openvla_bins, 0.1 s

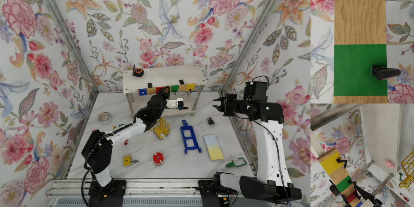R 301 -1 665, -39 -11 91, -7 99 9, 23. L 72 -74 768, 39 -70 60, 1 66 75, 46. Camera 878, -1 -64 -77

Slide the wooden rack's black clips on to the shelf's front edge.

128 128 128 128 128 128 65 128 128 128 128 128 128 197
